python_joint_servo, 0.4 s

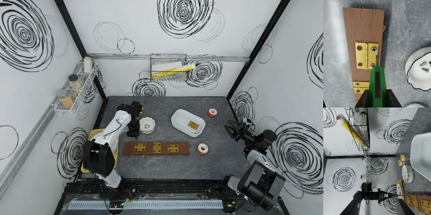R joints -40 70 29 43 -83 92, 298 -327 251, 71 71 0, -1 1 -100, 49. L joints -17 94 84 -80 1 -110, 276 219 156, -1 -2 -100, 100 7 -1, 21. Camera -122 74 900, 64 -2 -77, 0 -100 2
right.servo_j([-0.694, 1.220, 0.510, 0.747, -1.456, 1.603])
right.gripper.move(0.049)
left.servo_j([-0.292, 1.647, 1.474, -1.404, 0.024, -1.924])
left.gripper.move(0.021)

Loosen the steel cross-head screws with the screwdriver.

left.servo_j([-0.298, 1.619, 1.465, -1.435, -0.005, -0.912])
left.gripper.move(0.000)
